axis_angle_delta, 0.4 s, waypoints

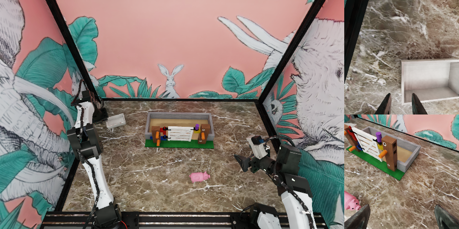R 246 -261 199, 74 44 -51, 52 -86 1, 91. L 519 475 61, 31 -3 -95, 38 -92 15, 29. Camera -106 61 884, 64 0 -77, 1 -100 1

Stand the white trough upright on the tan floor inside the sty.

right position: 0.0 0.0 0.0
left position: 1.1 -0.3 -3.8; rotation: 0.76 -0.63 0.15 0.7; gripper: 2.8
